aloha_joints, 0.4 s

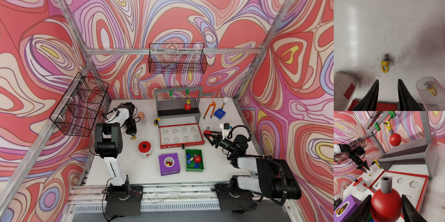R joints -3 74 8 58 -52 25, 287 -190 153, 66 75 -9, 61 -60 -51, 50. L joints -1 111 82 -61 0 -104, 358 299 64, 0 0 -100, 98 22 0, 34. Camera -140 69 891, 64 -1 -77, -2 -100 -1
[-0.026, 1.934, 1.436, -1.059, -0.004, -1.807, 0.35, -0.059, 1.290, 0.145, 1.014, -0.899, 0.430, 0.52]

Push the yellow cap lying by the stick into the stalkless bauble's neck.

[-0.025, 1.936, 1.438, -1.073, -0.002, -1.803, 0.36, -0.059, 1.290, 0.145, 1.014, -0.899, 0.430, 0.50]
